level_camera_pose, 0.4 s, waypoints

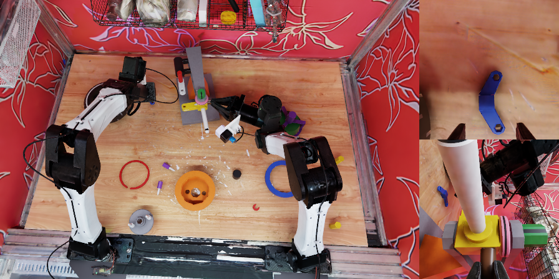R 12 744 432, -93 0 36, 1 -100 2, 13. L -237 828 523, 1 85 52, 100 -3 2, 42. Camera 890, -1 93 38, 100 1 0
R503686358407500536501400502013 L441707381501585552600497502042

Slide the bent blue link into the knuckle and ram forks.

R503686358407500536500400501009 L440710381498587549600500505043
